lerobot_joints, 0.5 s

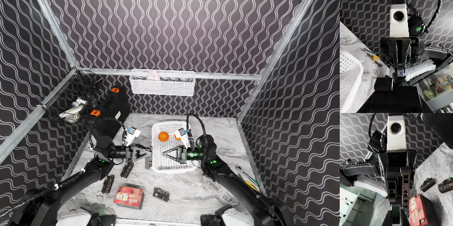R joints 24 69 40 21 -64 45, 227 -38 293, 2 100 -5, 61 -5 -79, 10. L joints -22 76 37 42 71 -54, 236 42 289, -4 -100 1, -64 3 77, 41. Camera -74 -43 884, 68 -2 -73, -1 -100 1
{"right_j1.pos": 24.1, "right_j2.pos": 68.7, "right_j3.pos": 40.3, "right_j4.pos": 21.2, "right_j5.pos": -64.0, "right_j6.pos": 45.1, "right_grip.pos": 11, "left_j1.pos": -21.6, "left_j2.pos": 76.2, "left_j3.pos": 37.3, "left_j4.pos": 42.5, "left_j5.pos": 70.9, "left_j6.pos": -53.9, "left_grip.pos": 44}

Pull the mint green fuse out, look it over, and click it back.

{"right_j1.pos": 29.0, "right_j2.pos": 72.5, "right_j3.pos": 43.3, "right_j4.pos": 23.6, "right_j5.pos": -62.5, "right_j6.pos": 45.2, "right_grip.pos": 0, "left_j1.pos": -23.4, "left_j2.pos": 77.0, "left_j3.pos": 38.0, "left_j4.pos": 42.4, "left_j5.pos": 70.1, "left_j6.pos": -53.8, "left_grip.pos": 0}
